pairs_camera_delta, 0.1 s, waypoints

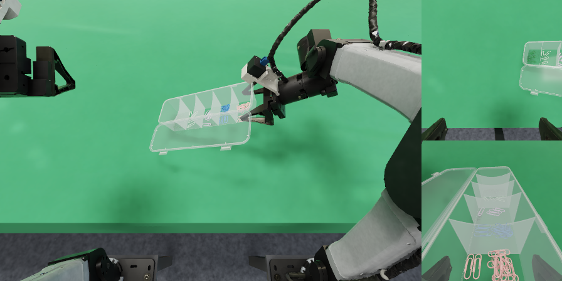R 91 -92 530, -80 20 57, 13 -87 48, 81. L -268 -88 322, 1 -2 100, 100 -1 -1, 93. Camera 568, 1 -46 -89

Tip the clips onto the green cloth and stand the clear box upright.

R: position x=-1 y=-2 z=-3 rotation rx=+0.0 ry=-0.4 rz=+0.4 grip=-12 | L: position x=+0 y=+0 z=+0
